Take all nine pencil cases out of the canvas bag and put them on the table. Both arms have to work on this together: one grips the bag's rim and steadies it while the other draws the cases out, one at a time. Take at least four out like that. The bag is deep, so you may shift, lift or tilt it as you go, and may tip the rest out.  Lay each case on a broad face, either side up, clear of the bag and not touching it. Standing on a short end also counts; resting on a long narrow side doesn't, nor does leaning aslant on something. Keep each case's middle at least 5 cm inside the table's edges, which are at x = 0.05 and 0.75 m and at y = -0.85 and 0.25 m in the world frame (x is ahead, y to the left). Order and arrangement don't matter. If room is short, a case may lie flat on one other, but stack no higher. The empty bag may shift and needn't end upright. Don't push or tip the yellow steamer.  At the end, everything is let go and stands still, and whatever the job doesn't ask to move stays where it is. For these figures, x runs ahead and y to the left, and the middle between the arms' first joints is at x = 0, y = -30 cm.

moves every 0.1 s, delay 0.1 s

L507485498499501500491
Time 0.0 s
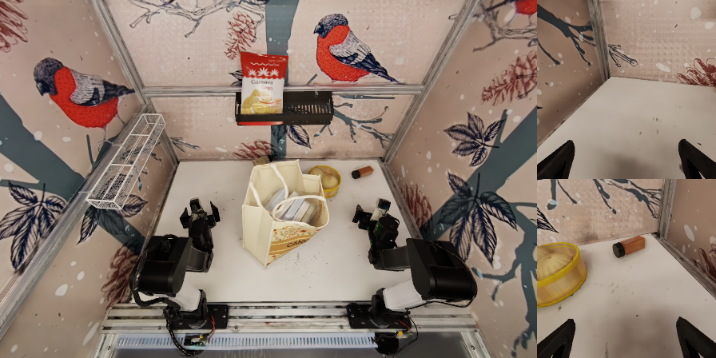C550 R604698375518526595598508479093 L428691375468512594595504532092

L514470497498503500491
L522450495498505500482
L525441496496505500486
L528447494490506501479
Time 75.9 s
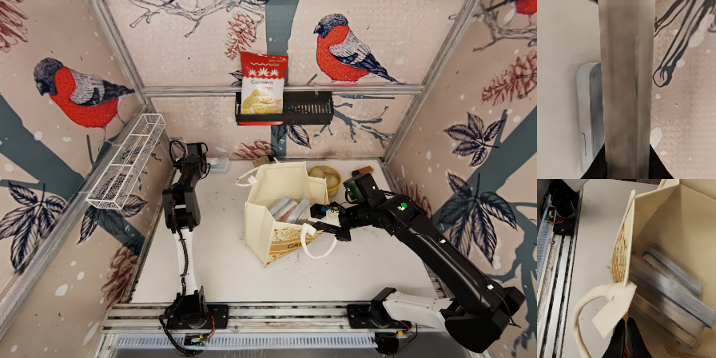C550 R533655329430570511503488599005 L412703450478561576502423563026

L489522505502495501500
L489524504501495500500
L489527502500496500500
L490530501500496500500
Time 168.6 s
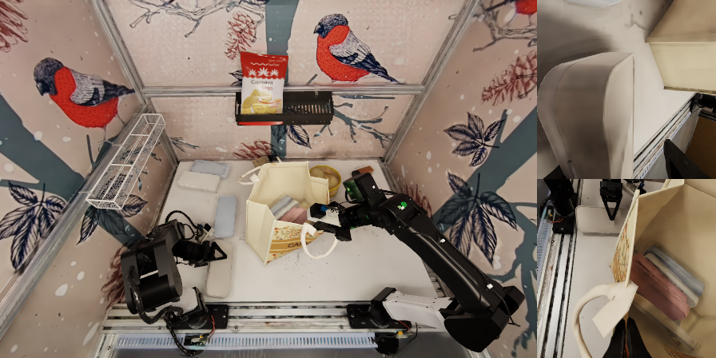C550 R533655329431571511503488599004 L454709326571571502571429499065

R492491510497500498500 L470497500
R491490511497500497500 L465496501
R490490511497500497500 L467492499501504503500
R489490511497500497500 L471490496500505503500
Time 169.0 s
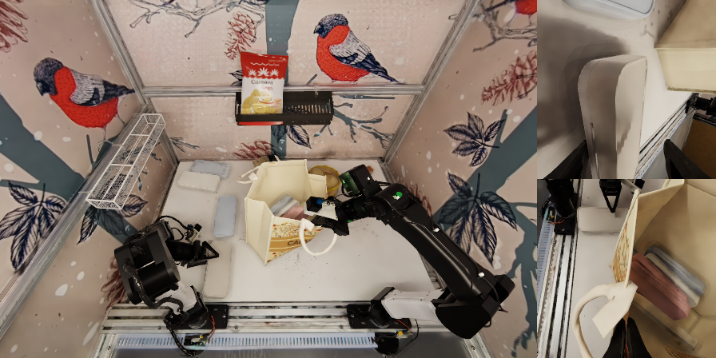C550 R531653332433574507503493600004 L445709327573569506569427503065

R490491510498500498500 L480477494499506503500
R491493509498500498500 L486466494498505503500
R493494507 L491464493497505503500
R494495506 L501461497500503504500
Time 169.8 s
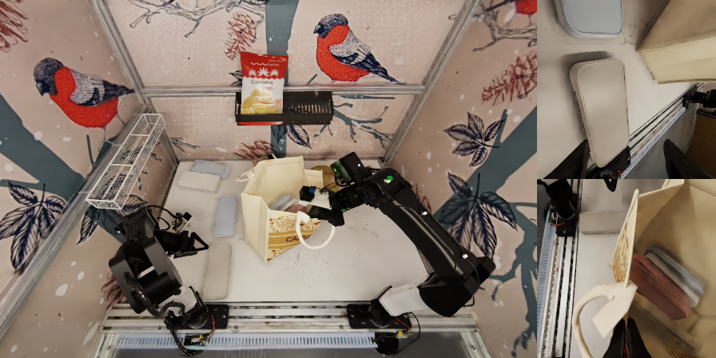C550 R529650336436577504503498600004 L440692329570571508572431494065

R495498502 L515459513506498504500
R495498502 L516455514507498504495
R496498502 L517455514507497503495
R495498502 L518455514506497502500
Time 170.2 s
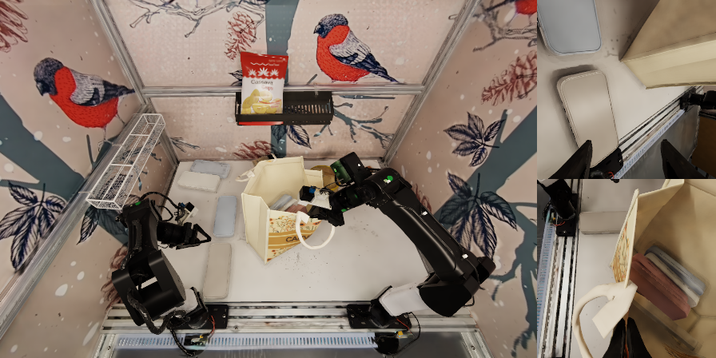C550 R529650336436577504503498600004 L445681333567573512574434488059

R496498503 L513467510504497501500
R496498502 L514467510505497502495
R496498502 L516465510505497502495
R496498502 L520458513508498503500
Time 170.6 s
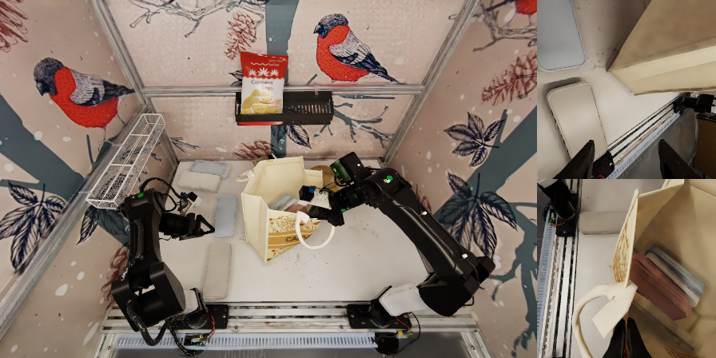C550 R529650336436577504503498600004 L449671336567573516575435484054

R496498502 L514465511507497502500
R496498502 L516466510506497502495
R496498502 L518466510505498501495
R497499502 L523460513507499502500
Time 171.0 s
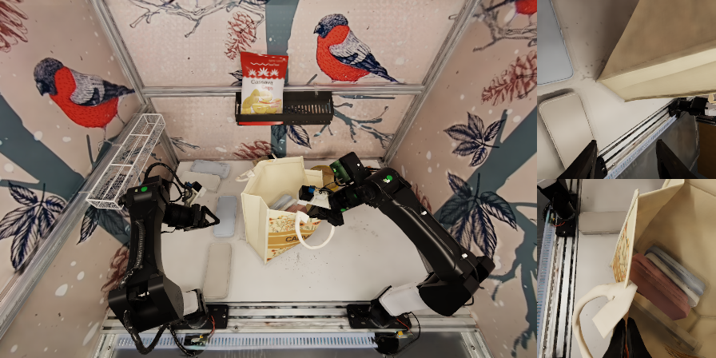C550 R528649336436577504504498600004 L455661339566573519575437479050

R497499502 L516468511506498502500
R498499502 L517471511505497502500
R498499502 L520471512505497502500
R498499502 L526466515507499502500
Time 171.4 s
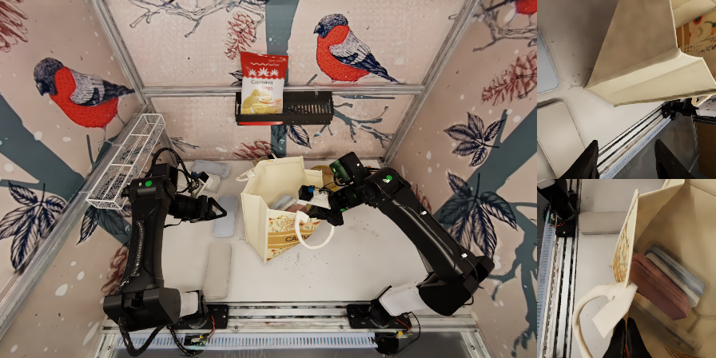C550 R528649336437577504504498600004 L463651340567572521574438475049

R498499502 L517473516507497503500
R498499502 L517476518506496503500
R498499502 L521476519506496503500
R498499502 L528470520508498504500
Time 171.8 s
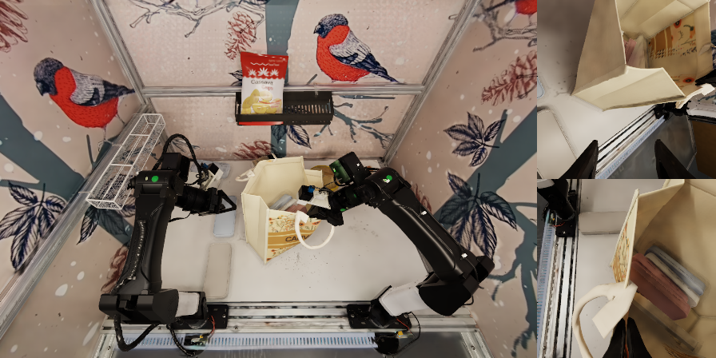C550 R528649336437577504504498600004 L471643341568571520573439471049

R498499502 L520475519509497503500
R498499502 L521477520509496503500
R498499502 L525480521508496503500
R498499502 L534476523509497503500
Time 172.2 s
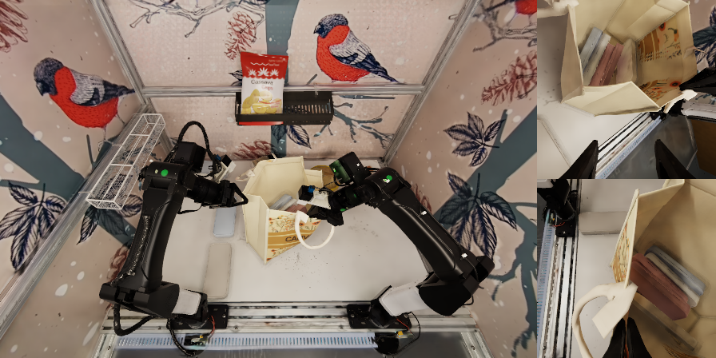C550 R528649336437577504504498600004 L479637342567571519573440467049

R498499502 L525479522509496502500
R498499502 L525482523509495502500
R498499501 L529484524509495502500
L538484526510496501500
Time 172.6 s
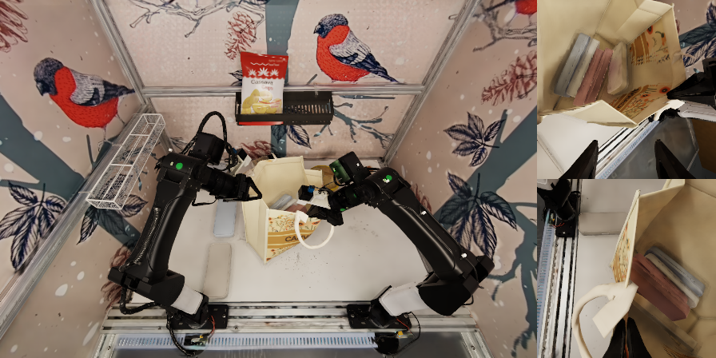C550 R528649336436577504503498600004 L490633345566573518573443462049

L530486524509496500500
L529491525509495501500
L532492526509495501500
L540494528509496501500
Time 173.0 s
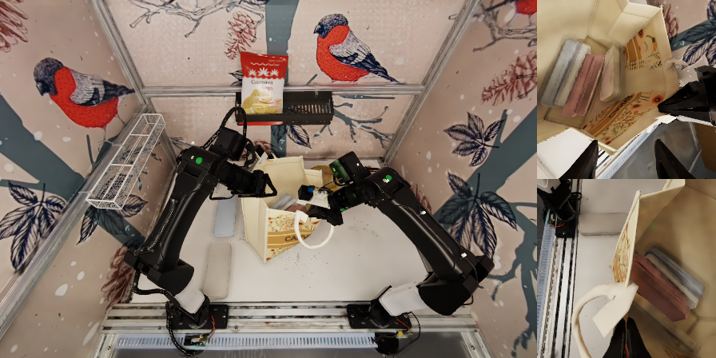C550 R528649336436577504503498600004 L501633347565574516573445460049

L532494525508496500500
L529500526507496501500
L529505524507496501500
L536508524506498502500
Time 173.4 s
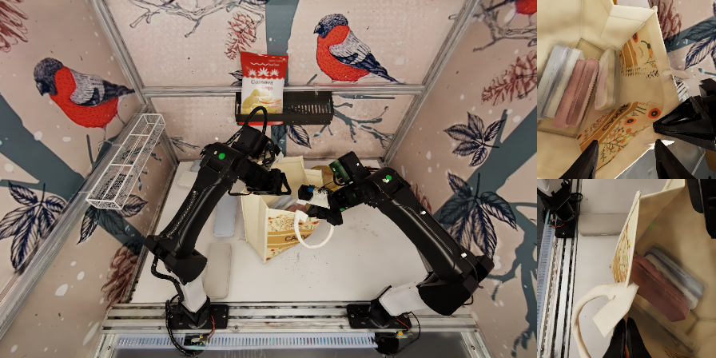C550 R528649336436577504503497600004 L511637351562577514574447458049

R500500500500500499504 L529505521506497501500
L524511521505497503500
L518518517503497505500
L521524515502498506500
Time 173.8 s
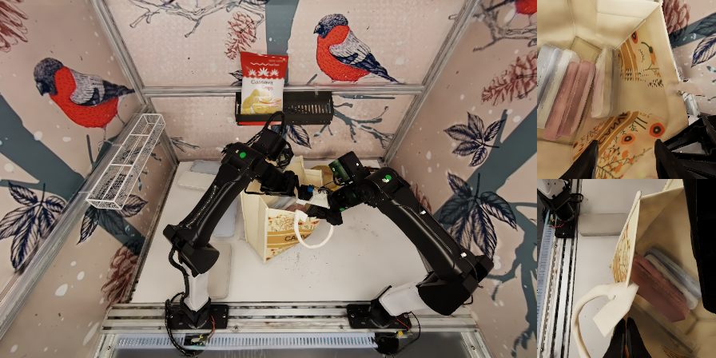C550 R528649336436577504503497600004 L520644353559580510575450457049

L518519514503498504500
L513523512503498506500
L509527510503499507500
L510535509502500509500
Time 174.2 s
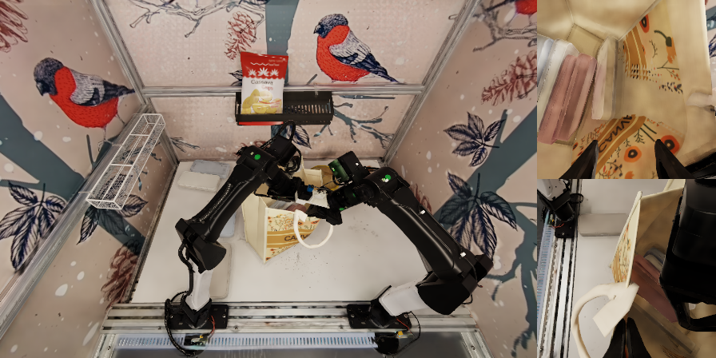C550 R527649336436577504503497600004 L523652353554584505578453458049

R502500499 L510528511503500506500
R502500499 L512529512504501507500
R502500499 L512528512506501506500
R502501499 L512529510506502507500
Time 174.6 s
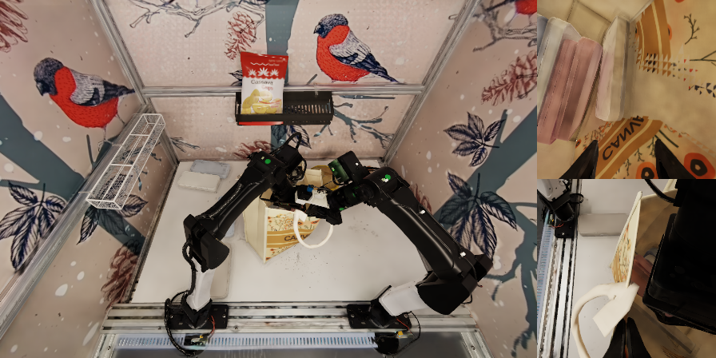C550 R527649336436577504503497600004 L524663352545589498581459459049

R502501499 L510522510507501505500
R502501499 L511517515508501504500
R502501499 L511513517508501504500
R502501499 L512514517508502504500
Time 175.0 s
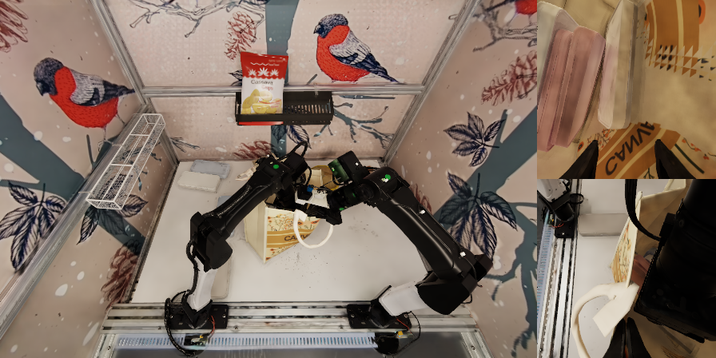C550 R527649336436577504503497600004 L526671350539592496582463457049

R502500499 L512512516508502504500
R502501499 L510507514508501503500
R502501499 L510502515508501502500
R502501499 L509501514508500502500
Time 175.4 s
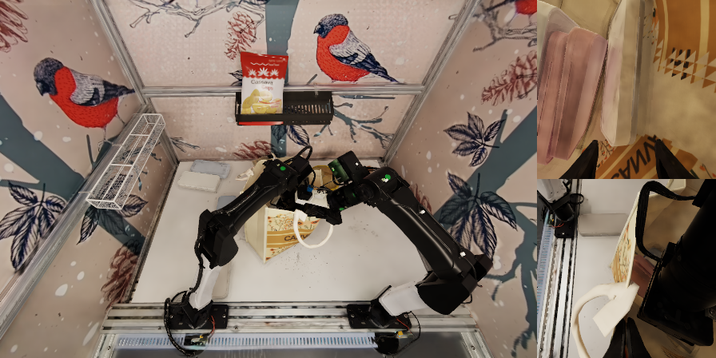C550 R527649336436577504503497600004 L528676352535594494583467454049

R502501499 L509503514507500503500
R502501499 L508505512507501503500
R502501499 L507503511507500503500
R502501499 L505501510507500502500
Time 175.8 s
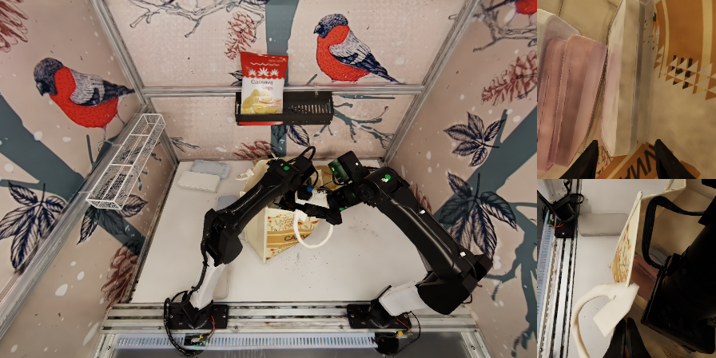C550 R527649336436577504503497600004 L529678353533594494583469453049

R502500499 L504498510507499501500
R502500499 L505496511507499500500
R502501499 L505496511507499500500
R502500499 L505496511507499500500
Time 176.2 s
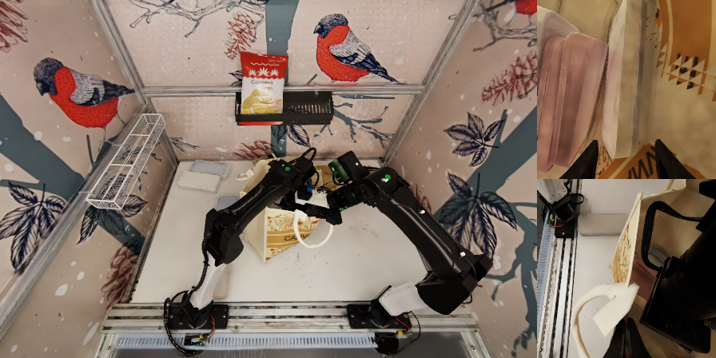C550 R527649336436577504503497600004 L529679353531595494583470453049

R502501499 L505497511507499500500
R502501499 L505498511507499500500
R502501499 L505498510506499500500
R502501499 L505498509506499500500
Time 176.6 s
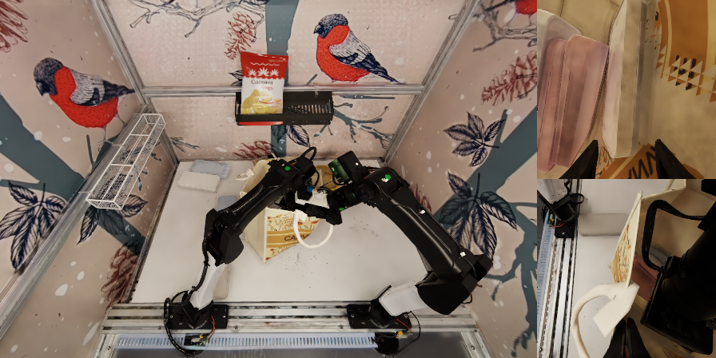C550 R527649336436577504503497600004 L529678353531595495583470453049

L505498509505500499500
L505498508505500499500
L505498508505500499500
L505498508505499499500
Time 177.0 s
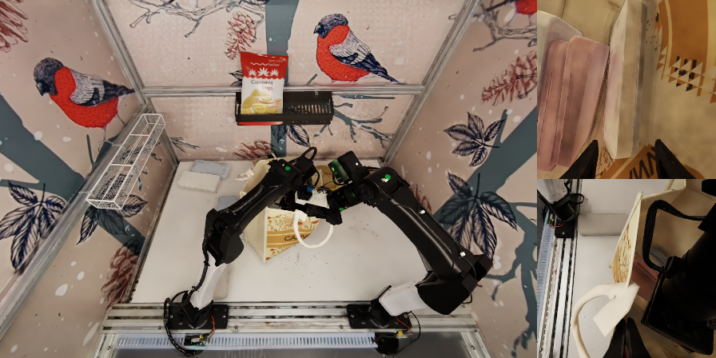C550 R527649336436577504503497600004 L529678353531595496583471452049

L505498508505499499500
L505498508505499499500
L505498508505499499500
L505498508505499499500
L504498507504499500500
L503498505503499500500
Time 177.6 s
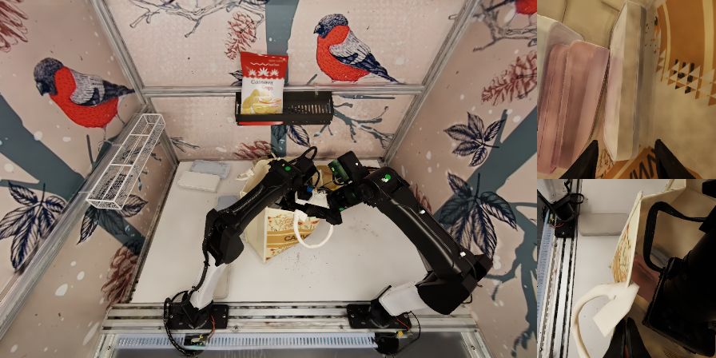C550 R527649336436577504503497600004 L530678354531595497583471452049

L503499504
L502500502
L501500502
L502500502
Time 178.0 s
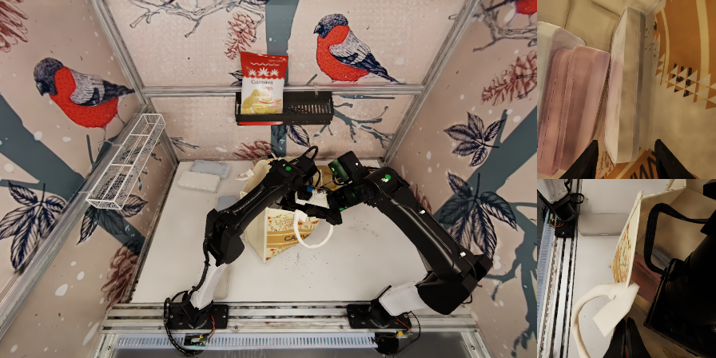C550 R527649336436577504503497600004 L530678355531595499583472451049

L501500502
L501499502
L501500502
L501500502
L503508501501502499500
L505516500502505499500
L506523498502506499500
L507519497503506498500
L508511499504504497500
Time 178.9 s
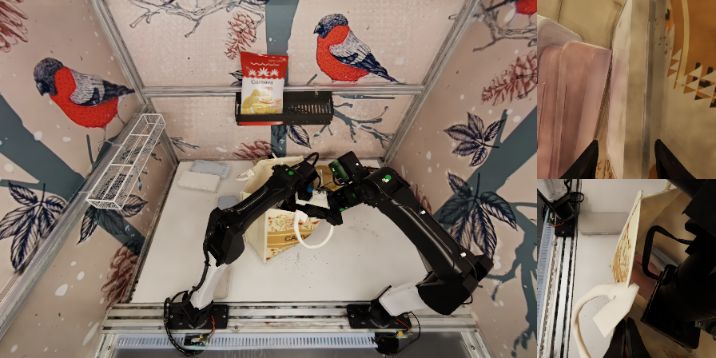C550 R528649336436577504503497600004 L530685355529596497582473449049

L508505500505503496500
L507503500505501495500
L506503499504501496500
L504497500504500496500
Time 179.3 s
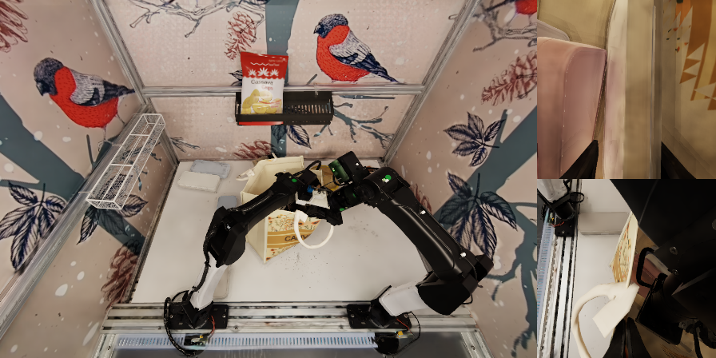C550 R528649336436577504503497600004 L532694353528596495580474446049

L504489502504500495495
L502487502504500496495
L500485500503500497500
L499486500503500497500
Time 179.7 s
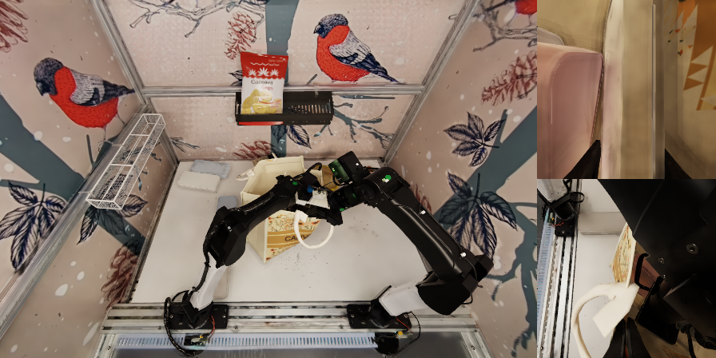C550 R528649336436577504503497600004 L534696353530595497579473446045

L498486499502500497500
L498486499502500497500
L495486501504500499500
L492487504505501500500
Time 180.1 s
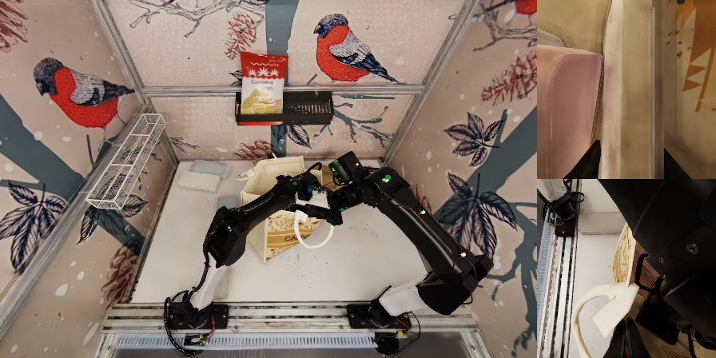C550 R528649336437577504503497600004 L534696354530595497579473445045

L490488505506501501500
L489488506506502501495
L487488507506501502495
L486489508507501503495
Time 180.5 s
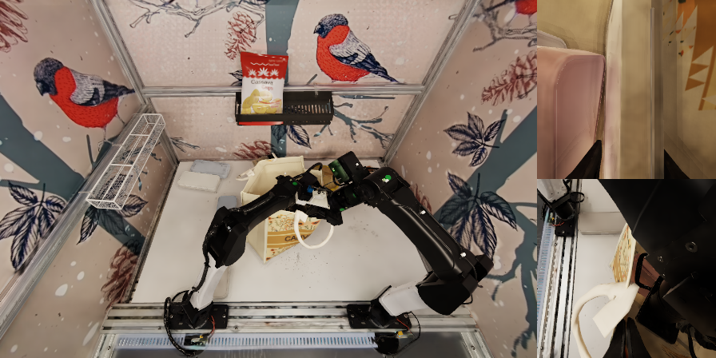C550 R528649336437577504503497600004 L533696354529596498578475443041

L487489507507501503500
L488489507506500502500
L488489506505499502500
L489489505504499501500
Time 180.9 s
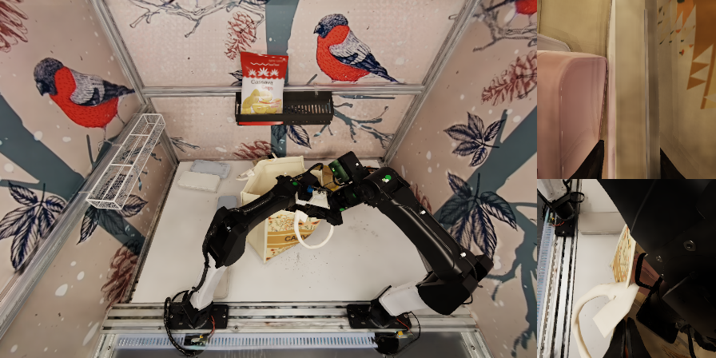C550 R528649336437577504503497600004 L533696355528596500577478441038

L489489505504499501500
L490489505504498501500
L490489504503498501495
L490489504503498501495
